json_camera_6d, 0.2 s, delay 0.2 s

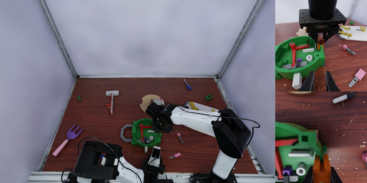R 130 213 869, 2 45 89, 100 3 -4, 24. L 94 303 771, 27 -55 79, 96 19 -19, 22. Camera 862, -2 -66 -75
{"right": {"position": [0.130, 0.213, 0.869], "rotation": [0.048, -0.892, 0.450, 0.999, 0.033, -0.041], "gripper": 0.024}, "left": {"position": [0.094, 0.303, 0.771], "rotation": [0.050, -0.811, -0.584, 0.963, 0.194, -0.188], "gripper": 0.022}}

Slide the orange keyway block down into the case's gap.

{"right": {"position": [0.131, 0.219, 0.875], "rotation": [0.048, -0.892, 0.450, 0.999, 0.033, -0.040], "gripper": 0.000}, "left": {"position": [0.094, 0.303, 0.771], "rotation": [0.051, -0.810, -0.584, 0.963, 0.195, -0.186], "gripper": 0.022}}
